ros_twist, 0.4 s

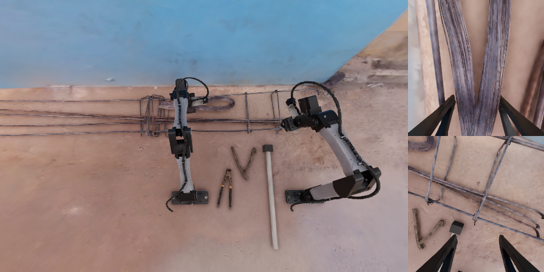R 370 -201 181, 27 10 -96, 35 -94 0, 69. L 534 291 38, 22 -30 -93, -98 -6 -21, 70. Camera 70 229 1076, 25 0 -97, -1 -100 0

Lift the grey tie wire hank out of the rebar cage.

right_twist: {linear: {x: 0.000, y: 0.000, z: 0.000}, angular: {x: 0.00, y: 0.00, z: 0.00}}
right_gripper: {position: 0.070}
left_twist: {linear: {x: 0.001, y: 0.004, z: 0.001}, angular: {x: 0.00, y: 0.00, z: 0.00}}
left_gripper: {position: 0.071}
